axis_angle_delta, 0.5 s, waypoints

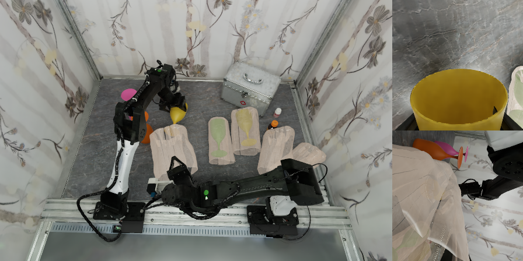R 133 82 230, 90 36 -23, 16 23 96, 4. L 465 103 80, -2 -38 -92, -12 -92 38, 79. Camera -190 9 951, 53 0 -85, 2 -100 1

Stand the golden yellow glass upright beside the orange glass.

right position: 0.8 -2.1 5.7; rotation: -0.91 -0.23 -0.33 6.6; gripper: 0.0
left position: -0.3 -0.1 2.7; rotation: -0.11 -0.88 0.47 7.1; gripper: 6.8
